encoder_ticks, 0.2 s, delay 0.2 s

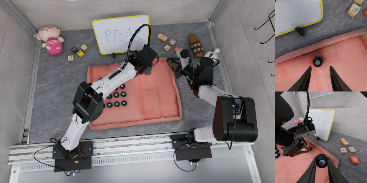R joints -7 92 35 35 -47 -13, 398 -225 136, 72 65 -26, 66 -75 -6, 28. L joints -48 139 121 -48 -14 -27, 413 -89 54, 43 -14 -89, -30 -95 0, 47. Camera 26 -27 827, 30 -2 -95, -8 -100 0
1969,3095,2441,2451,1514,1900,28,1504,3630,3422,1498,1893,1736,47

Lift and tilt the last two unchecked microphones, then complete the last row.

1975,3081,2446,2496,1486,1911,18,1509,3645,3420,1522,1867,1719,48
